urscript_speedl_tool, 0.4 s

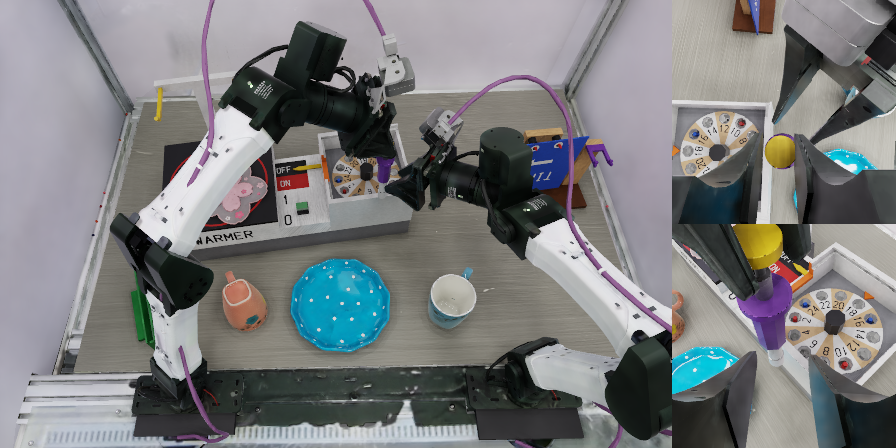R 87 680 495, -82 24 52, 55 6 83, 37. L 65 598 504, 85 51 14, 16 0 -99, 22. Camera 938, -3 86 51, 100 3 0

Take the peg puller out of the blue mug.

speedl(in_tool([0.000, -0.001, 0.028, 0.01, 0.01, 0.00]), a=5) # right
rq_move(146) # right
speedl(in_tool([0.000, 0.000, 0.000, 0.00, 0.00, 0.00]), a=5) # left
rq_move(255) # left
